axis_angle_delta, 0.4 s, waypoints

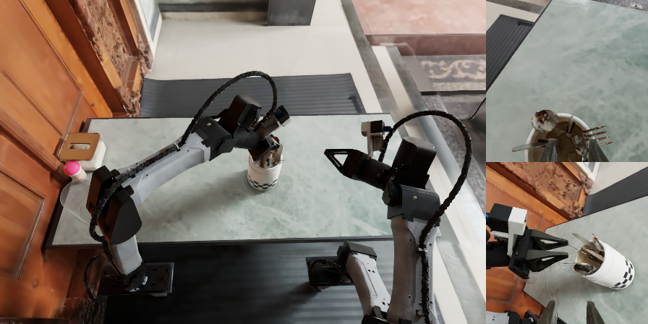R 231 -235 307, 69 65 -34, 26 -65 -72, 26. L 316 -103 244, 31 -70 -64, -92 -39 -3, 28. Camera -132 10 892, 51 -3 -86, -4 -100 1

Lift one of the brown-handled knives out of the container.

right position: 0.0 0.0 0.0; rotation: -0.62 0.16 0.77 0.1; gripper: 2.6
left position: 0.8 -1.9 0.1; rotation: -0.22 -0.21 -0.95 5.4; gripper: 2.8
